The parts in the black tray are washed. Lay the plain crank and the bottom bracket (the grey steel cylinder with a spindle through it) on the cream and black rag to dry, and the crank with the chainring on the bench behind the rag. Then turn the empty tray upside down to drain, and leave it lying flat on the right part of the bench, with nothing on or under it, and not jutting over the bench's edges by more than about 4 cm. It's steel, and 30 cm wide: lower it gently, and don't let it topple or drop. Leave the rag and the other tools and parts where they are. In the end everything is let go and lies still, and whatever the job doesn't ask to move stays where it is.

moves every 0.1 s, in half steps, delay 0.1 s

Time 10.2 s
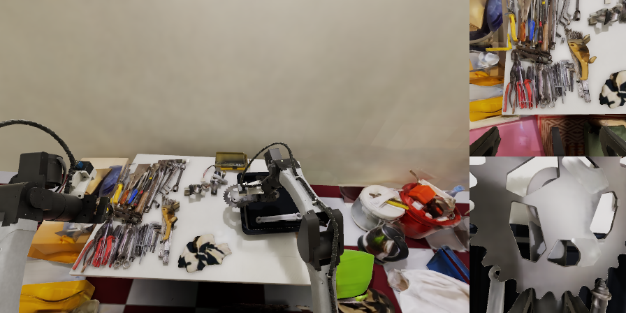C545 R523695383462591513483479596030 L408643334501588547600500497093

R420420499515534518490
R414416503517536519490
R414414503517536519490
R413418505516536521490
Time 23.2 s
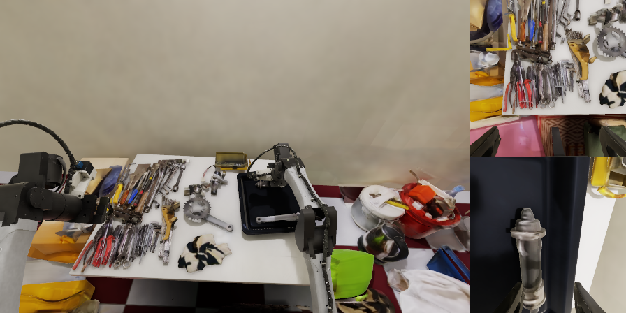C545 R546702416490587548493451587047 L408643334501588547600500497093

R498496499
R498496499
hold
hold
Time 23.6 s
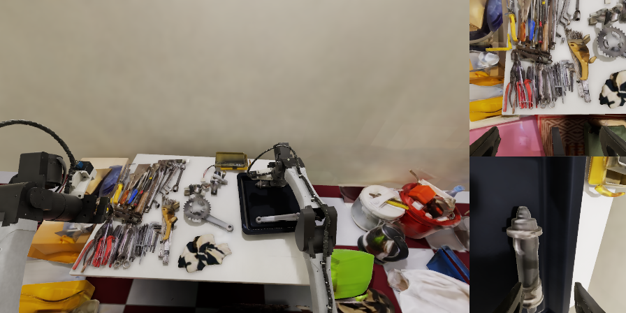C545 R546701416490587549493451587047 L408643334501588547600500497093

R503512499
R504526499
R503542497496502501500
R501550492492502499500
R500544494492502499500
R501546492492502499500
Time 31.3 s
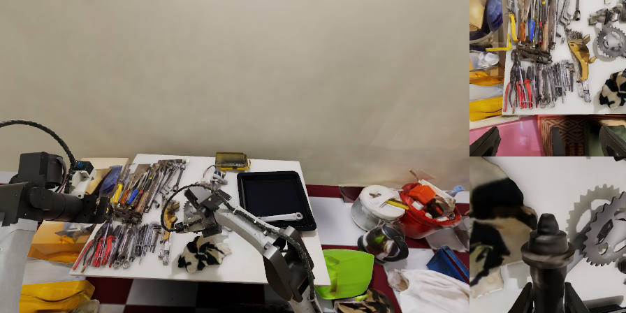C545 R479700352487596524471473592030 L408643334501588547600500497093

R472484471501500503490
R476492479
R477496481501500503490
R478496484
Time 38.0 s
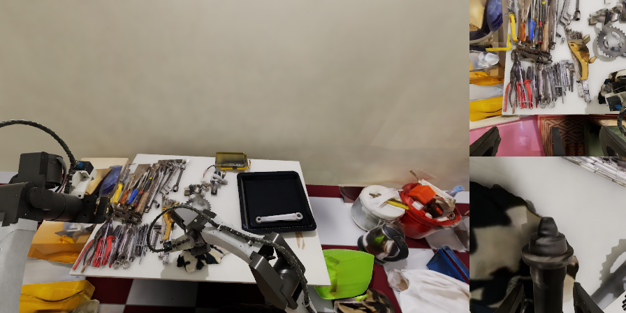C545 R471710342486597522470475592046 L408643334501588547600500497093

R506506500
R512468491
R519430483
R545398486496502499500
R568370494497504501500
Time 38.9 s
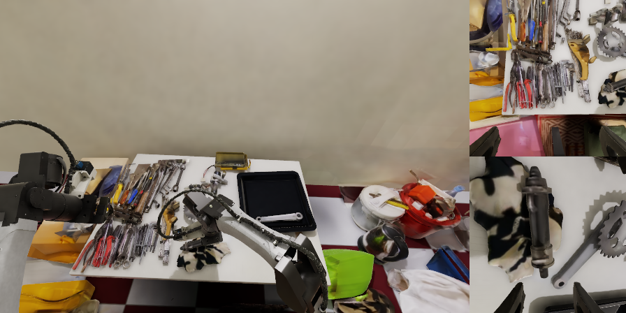C545 R483693344486597521475476594046 L408643334501588547600500497093

R568502505491498497500
R569494508492496499500
R581488516492498504500
R566480517
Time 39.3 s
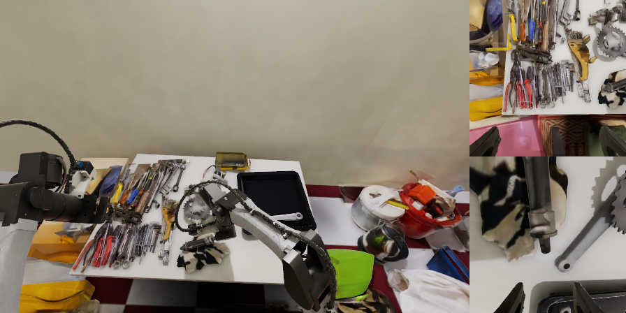C545 R495695347489598516477482596046 L408643334501588547600500497093

R565482519497500503500
R566486517497498503500
R575490516492498504500
R562490511494498504500
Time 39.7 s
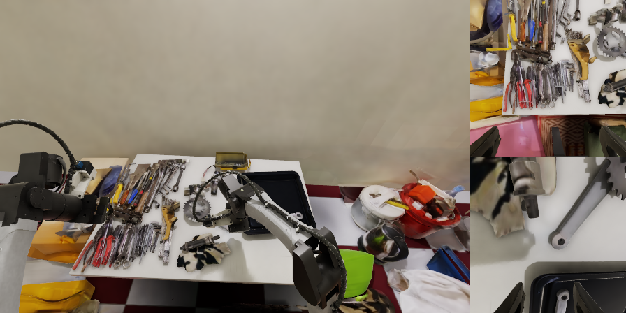C545 R505694353489598515481483597046 L408643334501588547600500497093

R565486515495500502500
R566486511495498502500
R576488512492498504500
R561486507494498504500
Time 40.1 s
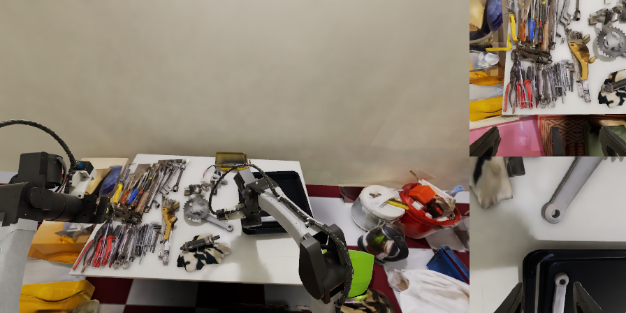C545 R516695358488598514484485598046 L408643334501588547600500497093

R566486511492498504500
R566488513492498504500
R572488519492498504500
R555492513493498502500
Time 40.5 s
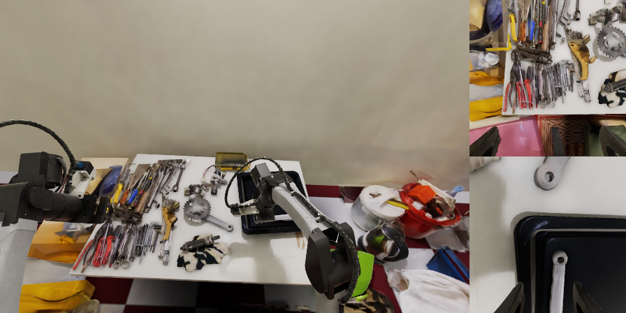C545 R528694362488599512488487598046 L408643334501588547600500497093

R559506514491498501500
R561520513487498502500
R567524515486498504500
R557520512489498502500
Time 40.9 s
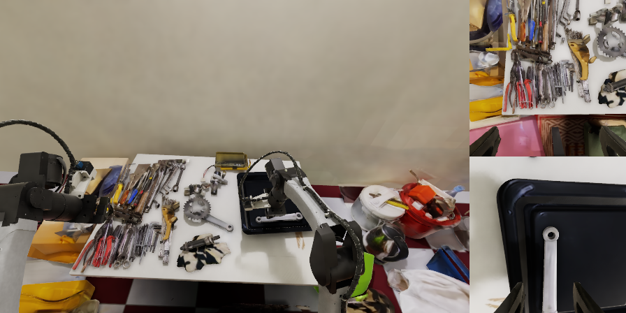C545 R538693367488599512491487599046 L408643334501588547600500497093

R549520507489498502500
R535522504490496503500
R527524501490496503500
R528526499490496503500
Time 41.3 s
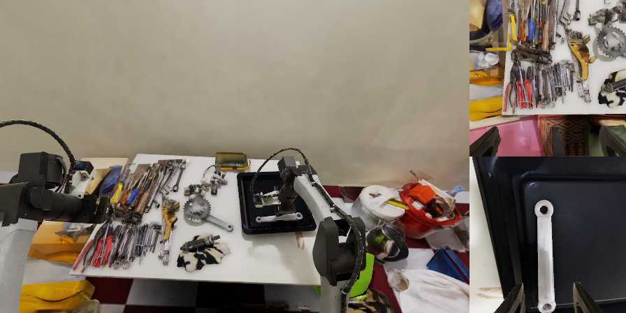C545 R546696370488599510493490599046 L408643334501588547600500497093

R527520501490498503500
R523516502492498504500
R517514500492498504500
R514514496492496504500
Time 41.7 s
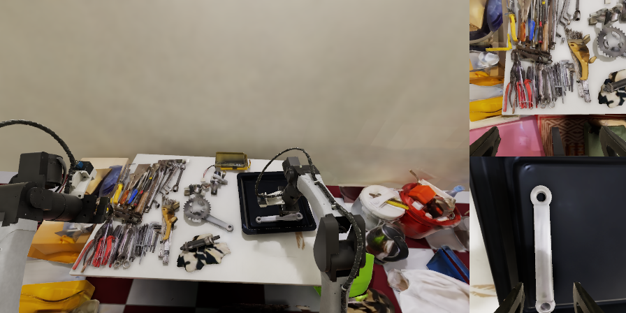C545 R550698372488599508494491599046 L408643334501588547600500497093

R514514496492496504500
R514516496492498504500
R511514493490498503500
R507512492493498502500
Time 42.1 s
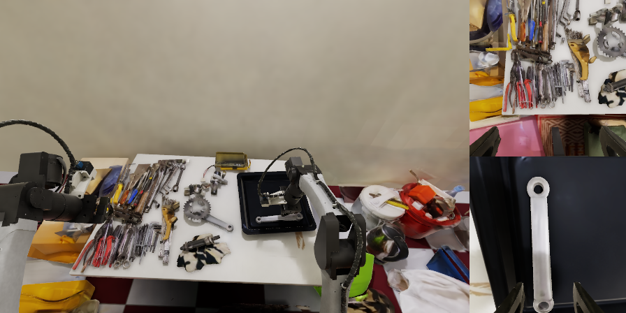C545 R553699373487599508494491599046 L408643334501588547600500497093

R503508492493496502500
R501508490493496502500
R501508490493496502500
R501508490493498502500
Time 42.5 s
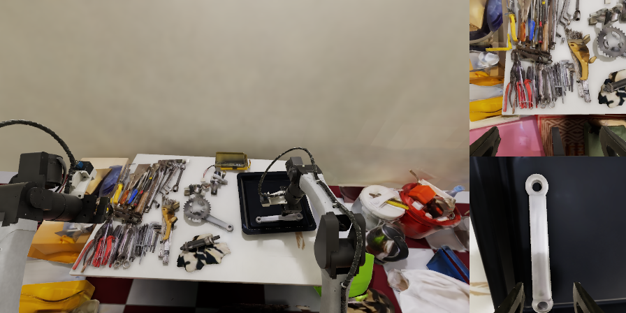C545 R553699373487599508494492599046 L408643334501588547600500497093

R501508490493498502500
R501504492
R501502496
hold
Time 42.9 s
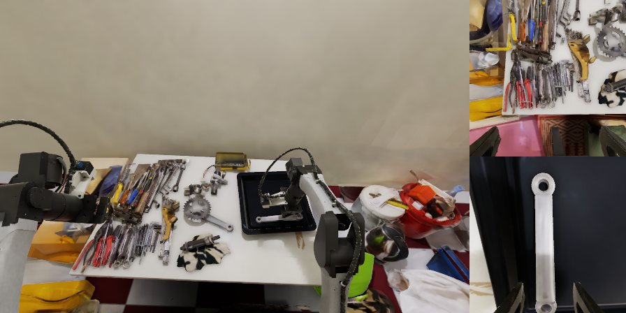C545 R553700372487599505493494600046 L408643334501588547600500497093

hold
hold
hold
R497516501496500501500
R496532501492500499500
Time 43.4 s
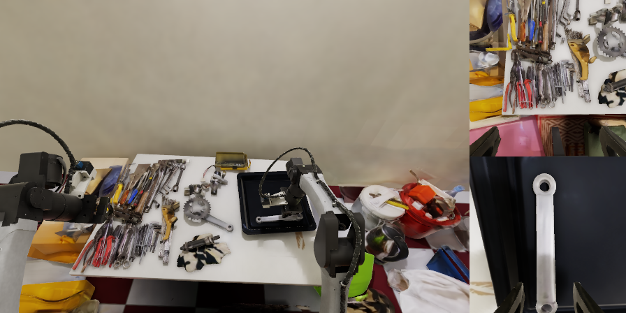C545 R553700372486599504493495600046 L408643334501588547600500497093

R494546500489500500493
R493546495490500499493
R492538497494500500500
R494522500
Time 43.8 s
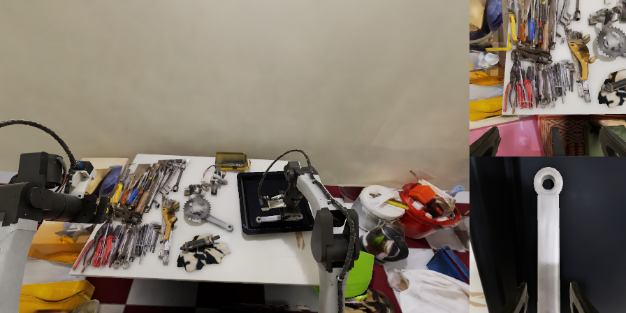C545 R553707372487599498493501600040 L408643334501588547600500497093

R495520502
R494522500
R494528498
R493532495
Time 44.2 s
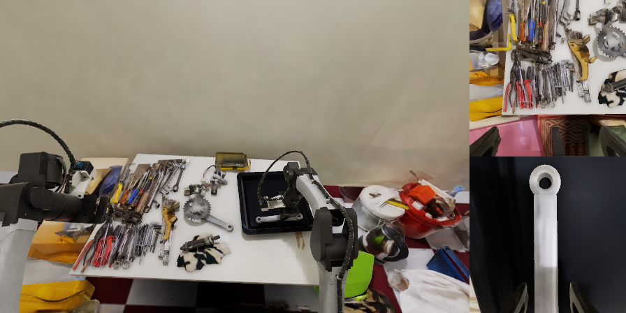C545 R553709372486599499493500600040 L408643334501588547600500497093

R492532497
R491532497
R491526497
R491520495
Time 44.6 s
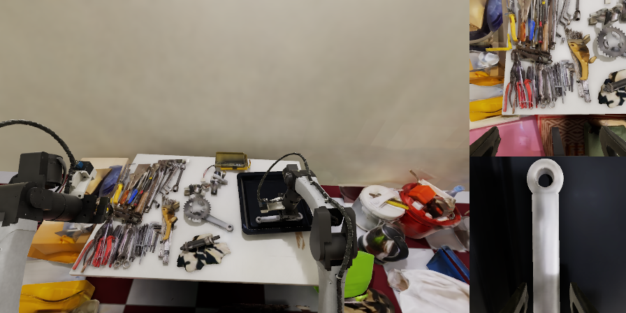C545 R553712372486599498493501600040 L408643334501588547600500497093

R491514497
R491512495
R491512495
R491512495
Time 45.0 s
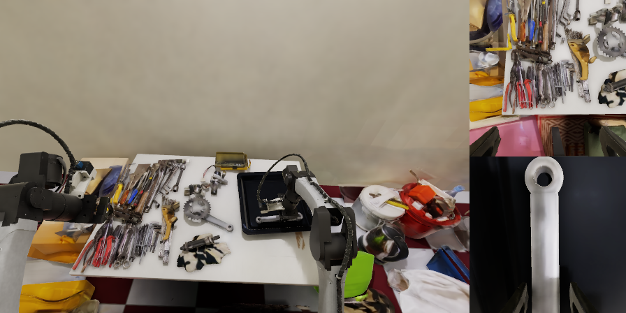C545 R553713372486599499493500600040 L408643334501588547600500497093

R493510495
R494506498
R496504499
hold
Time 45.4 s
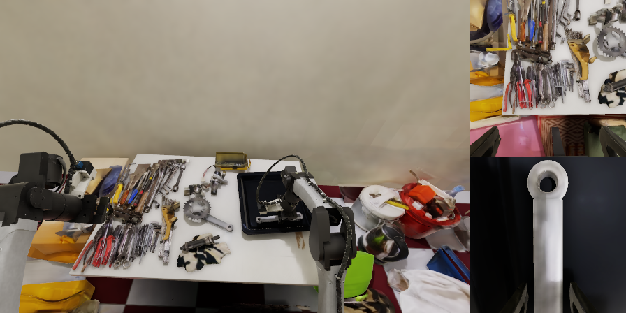C545 R552714372486599498493501600040 L408643334501588547600500497093

hold
hold
hold
R501500498498500499461
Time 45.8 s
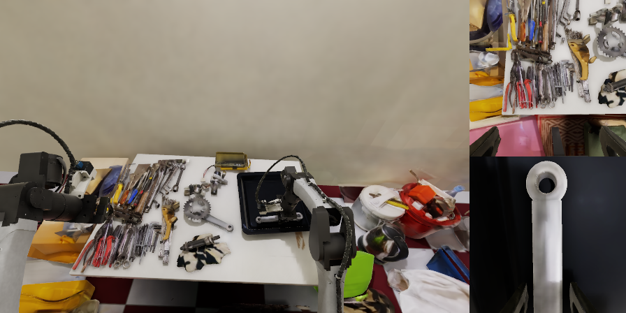C545 R552714372486599498493501600040 L408643334501588547600500497093

R501500498498500499461
R500500500498500499477
R500500500498500499477
R500500500498500499477
R497464497
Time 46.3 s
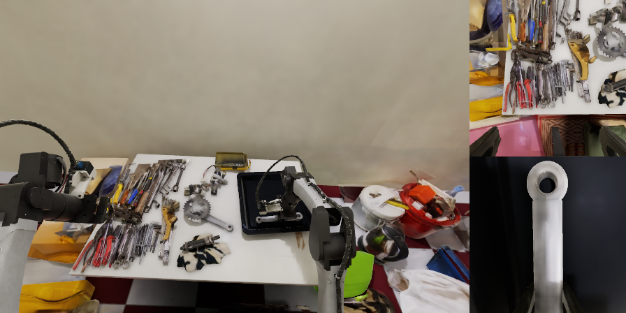C545 R552714372486599498493501600024 L408643334501588547600500497093

R494430494
R481386487
R474352484504498499490
R457362472504496499490
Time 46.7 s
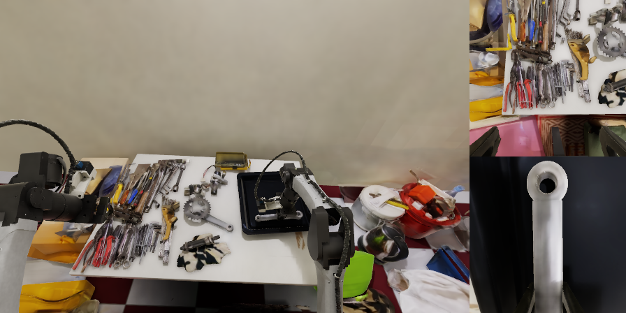C545 R550708371487599495493504600024 L408643334501588547600500497093

R445378457504494499490
R438394448504494499490
R458410464506496500490
R456424469510498501490
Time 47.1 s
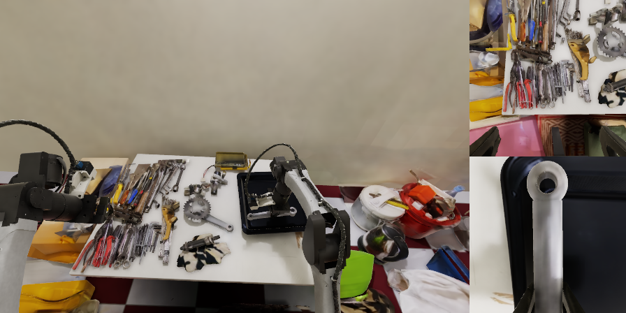C545 R540698366488599492488507599024 L408643334501588547600500497093

R451436472512498502490
R436442465514496503490
R446446468514496503490
R442450471514496503490
